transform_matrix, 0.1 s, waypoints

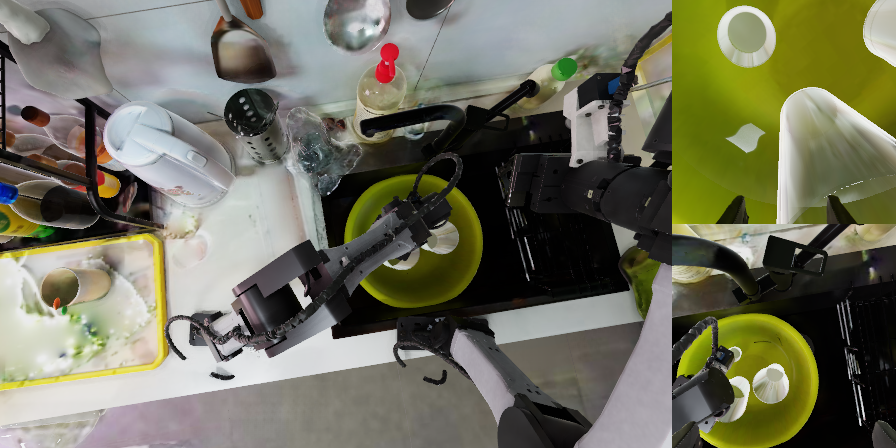R 278 -277 465, 44 -1 -90, 1 -100 1, 93. L 204 -119 137, -6 -5 -100, -49 -87 7, 45. Camera 150 -4 873, 13 2 -99, 1 -100 -2
right matrix: 0.900 0.008 0.436 0.278 0.012 -1.000 -0.007 -0.277 0.436 0.011 -0.900 0.465; gripper: 0.093
left matrix: 0.869 -0.491 -0.057 0.204 -0.494 -0.868 -0.050 -0.119 -0.025 0.072 -0.997 0.137; gripper: 0.045

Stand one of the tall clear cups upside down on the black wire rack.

left matrix: 0.867 -0.495 -0.065 0.201 -0.497 -0.867 -0.033 -0.116 -0.040 0.061 -0.997 0.131; gripper: 0.044
